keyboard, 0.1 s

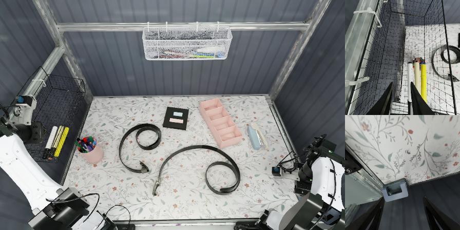R 503 790 265, 18 98 -1, 32 -5 95, 79. L -475 550 376, -15 76 63, 99 12 9, 34. Camera 898, -1 78 62, 100 1 0

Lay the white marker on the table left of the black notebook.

R> x1 L> x1
